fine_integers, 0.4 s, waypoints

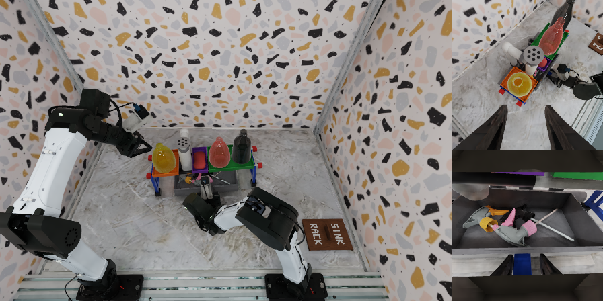R 340 0 41, 87 4 -49, 8 -99 7, 44. L 363 196 324, 40 -50 -77, -77 -64 2, 54. Camera -128 -58 873, 64 -2 -77, -1 -100 1
33994,8,4083,26910,1572,15796,4391,36288,19637,32438,24466,-11302,8713,5421

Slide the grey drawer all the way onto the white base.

35751,1093,4349,27409,1522,16114,4402,36272,19638,32452,24464,-11305,8724,5430
